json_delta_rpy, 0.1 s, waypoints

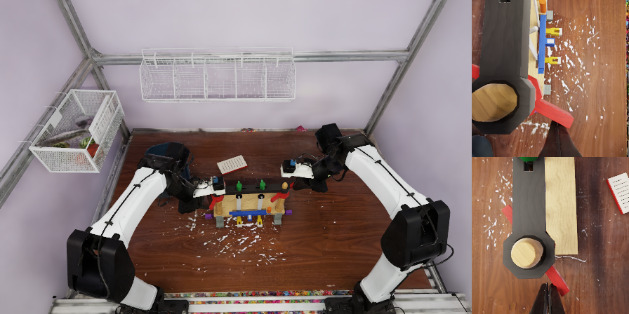R 322 -136 185, 3 53 -85, 100 1 4, 0. L 263 152 173, 0 -52 -85, -100 -6 4, 0. Camera -121 63 886, 63 -1 -78, -1 -100 0

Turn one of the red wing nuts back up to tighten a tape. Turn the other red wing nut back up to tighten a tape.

{"right": {"position": {"x": 27.1, "y": 26.9, "z": -2.3}, "rotation": {"roll": -0.2, "pitch": 2.2, "yaw": 8.1}}, "left": {"position": {"x": -7.3, "y": -22.3, "z": 10.4}, "rotation": {"roll": -0.6, "pitch": -1.9, "yaw": 6.5}}}
